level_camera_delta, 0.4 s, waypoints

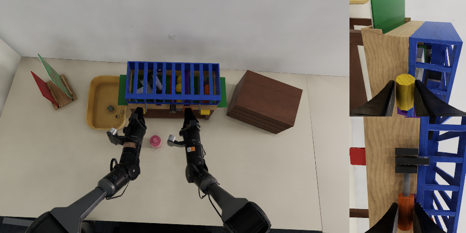R 78 810 254, -10 4 99, 0 -100 4, 16. L -96 793 245, 12 28 95, 0 -96 28, 19. Camera 1002, 3 96 28, 100 -3 0

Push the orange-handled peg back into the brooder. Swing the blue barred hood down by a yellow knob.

R495499500500500500495 L502502503502500500495
